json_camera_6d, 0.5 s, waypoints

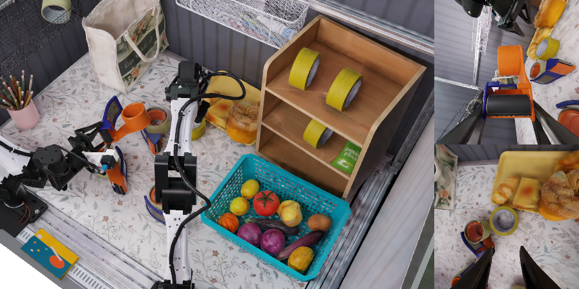R -76 -102 1417, 2 10 100, 89 45 -7, 43. L -322 -32 1335, 58 -66 48, 23 69 68, 60. Camera 1248, -1 -59 -81
{"right": {"position": [-0.076, -0.102, 1.417], "rotation": [0.457, -0.887, 0.074, 0.889, 0.453, -0.065], "gripper": 0.043}, "left": {"position": [-0.322, -0.032, 1.335], "rotation": [0.783, 0.284, -0.553, 0.231, 0.692, 0.683], "gripper": 0.060}}

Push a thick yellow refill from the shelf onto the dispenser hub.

{"right": {"position": [-0.061, -0.074, 1.459], "rotation": [0.372, -0.914, 0.165, 0.914, 0.329, -0.236], "gripper": 0.043}, "left": {"position": [-0.322, -0.030, 1.338], "rotation": [0.786, 0.284, -0.549, 0.225, 0.695, 0.683], "gripper": 0.019}}
